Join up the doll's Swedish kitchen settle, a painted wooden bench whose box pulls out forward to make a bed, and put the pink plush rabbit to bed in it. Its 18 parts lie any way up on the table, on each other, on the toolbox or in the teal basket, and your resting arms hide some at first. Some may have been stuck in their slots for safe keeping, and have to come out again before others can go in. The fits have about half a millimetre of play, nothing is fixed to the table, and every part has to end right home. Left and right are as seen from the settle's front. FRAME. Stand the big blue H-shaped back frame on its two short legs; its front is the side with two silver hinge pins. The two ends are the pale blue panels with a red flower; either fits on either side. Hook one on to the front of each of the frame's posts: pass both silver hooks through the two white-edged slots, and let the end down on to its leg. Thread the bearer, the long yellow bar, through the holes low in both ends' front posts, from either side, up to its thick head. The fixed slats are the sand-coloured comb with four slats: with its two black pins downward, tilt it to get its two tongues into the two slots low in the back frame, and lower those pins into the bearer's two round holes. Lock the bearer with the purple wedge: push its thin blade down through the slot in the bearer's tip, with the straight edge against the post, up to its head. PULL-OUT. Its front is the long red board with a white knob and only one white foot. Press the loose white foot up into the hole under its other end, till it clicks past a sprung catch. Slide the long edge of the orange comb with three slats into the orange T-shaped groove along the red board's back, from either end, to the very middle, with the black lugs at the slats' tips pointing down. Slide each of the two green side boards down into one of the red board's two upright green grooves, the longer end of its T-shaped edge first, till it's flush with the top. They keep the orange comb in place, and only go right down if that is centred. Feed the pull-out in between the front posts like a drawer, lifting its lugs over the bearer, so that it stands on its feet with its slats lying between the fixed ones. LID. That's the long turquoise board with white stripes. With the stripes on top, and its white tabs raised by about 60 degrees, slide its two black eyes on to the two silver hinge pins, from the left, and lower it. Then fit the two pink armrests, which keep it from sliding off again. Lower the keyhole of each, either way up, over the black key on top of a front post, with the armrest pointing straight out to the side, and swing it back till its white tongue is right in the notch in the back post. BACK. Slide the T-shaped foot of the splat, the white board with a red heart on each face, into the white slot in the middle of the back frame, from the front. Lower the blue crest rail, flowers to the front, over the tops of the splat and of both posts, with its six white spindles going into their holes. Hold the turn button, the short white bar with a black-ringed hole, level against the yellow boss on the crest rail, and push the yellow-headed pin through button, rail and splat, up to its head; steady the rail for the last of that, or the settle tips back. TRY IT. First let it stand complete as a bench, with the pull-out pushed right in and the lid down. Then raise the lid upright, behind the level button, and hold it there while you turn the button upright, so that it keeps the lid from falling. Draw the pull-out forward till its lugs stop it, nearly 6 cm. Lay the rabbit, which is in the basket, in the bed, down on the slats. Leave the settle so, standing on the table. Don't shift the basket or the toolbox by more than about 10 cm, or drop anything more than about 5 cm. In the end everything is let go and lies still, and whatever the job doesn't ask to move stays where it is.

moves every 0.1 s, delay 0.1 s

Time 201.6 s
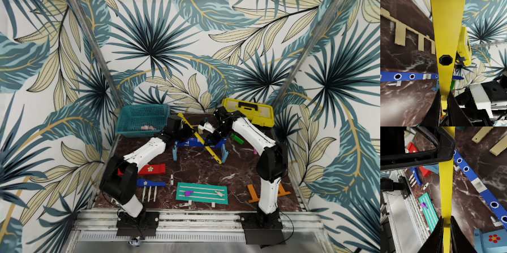C550 R527679371446583490553543573014 L511673387567551555555417510012

L500500500501500500490
L500500500501500500490
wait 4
R500500501500500500516
R500500501500500500516
R500500501500500500514
L499502499
L498503498
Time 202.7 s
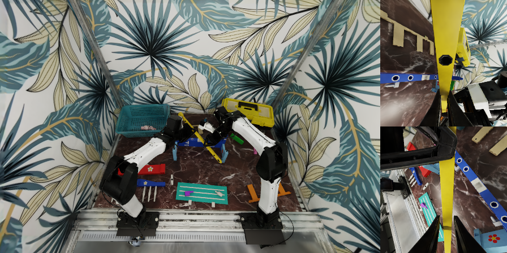C550 R527679371446583491553543574028 L511672387567549555555417508012

L498502498
L498502499
L499500499
hold
hold
hold
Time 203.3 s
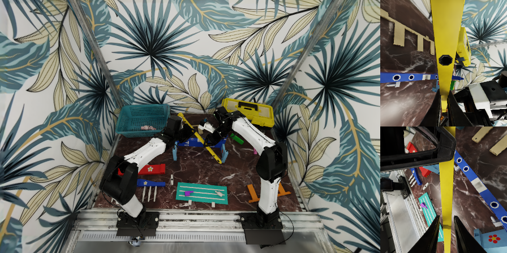C550 R527680371446583490553543573029 L511673387567550555555417509012

hold
hold
hold
hold
L500498500
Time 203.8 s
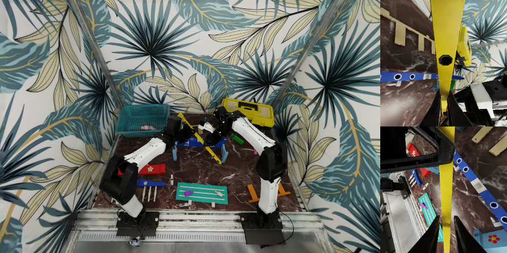C550 R527679371446583491553543574029 L511673387567551555555417509012

L500498500
R504494500 L500498500
R508488501 L500498500
R511484501 L500498500
R514483501 L500498500
R515484499 L500498500
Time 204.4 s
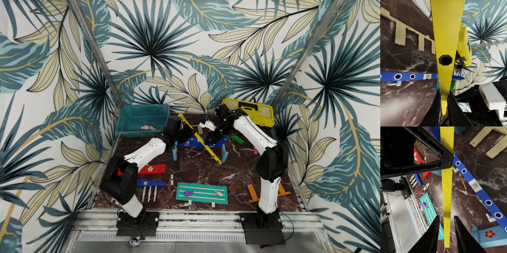C550 R529675372445583492553542574029 L511673387567551555555417510012

R514485498 L500498500
R514470494505497503512 L482485508499494501490
R515456489512495506512 L465472517498489502490
R516443484518493509506 L450460522497484503490
R517429481524492511500 L442455524497481504490
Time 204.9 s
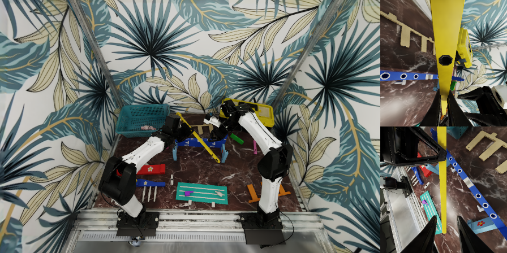C550 R534667373445583495552539576040 L506670389563552557556418513012

R515434480523492511500 L446468515494483504490
R514448481520492509500 L452482508491485504490
R512462484517492507500 L456493505488486504490
R512470486516492506500 L456497503488486503490
R512471486516491505500 L454498504488485503490
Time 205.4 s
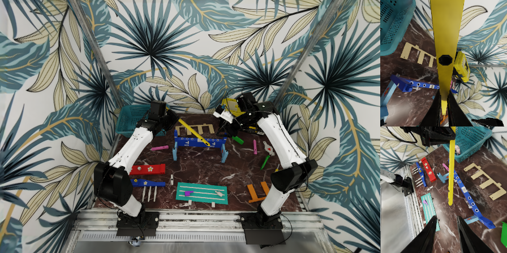C550 R540646367436576511542522588040 L486655397548556568555421527012

R512471486517491505500 L454503504487485503490
R512473489518490505500 L453509502485485503490
R513477491519489505500 L453516501484486502490
R512481492518489505500 L456523499483486502490
R514490499518487504500 L457528496482486501490
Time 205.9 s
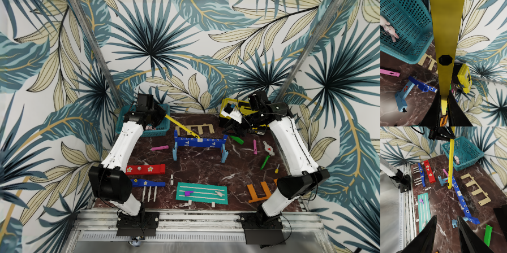C550 R546638364432570519534507594040 L468651399533564569552426544012

R516496506520485504500 L459528495482487501490
R513498506517487503500 L468524496485489500490
R514506511518485503500 L473523495487491500490
R515512517518483504500 L477522494488492499490
R513515517515485504500 L481519496489493499490
